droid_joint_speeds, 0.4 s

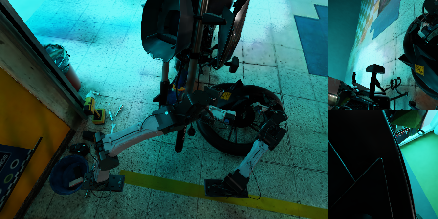R joints -40 176 117 83 -62 -44, 554 -588 312, 90 39 19, 0 -44 90, 52. L joints -66 114 124 -30 -11 63, 269 -204 676, 56 -76 -33, -50 1 -87, 92. Camera -105 -13 1268, 49 3 -87, 5 -100 -1

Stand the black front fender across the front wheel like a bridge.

[0.00, 0.19, 0.22, 0.10, 0.00, 0.12, 0.87, 0.00, 0.00, 0.00, 0.00, 0.00, 0.00, 0.00]
